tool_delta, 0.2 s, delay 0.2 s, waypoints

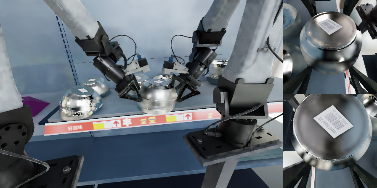R 127 198 425, -59 80 -6, -6 3 100, 92. L -19 187 417, 68 73 2, 6 -3 -100, 91. Camera 244, -2 41 91, 100 5 0

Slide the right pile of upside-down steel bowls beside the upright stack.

R530498501499516498500 L517511508498507506501
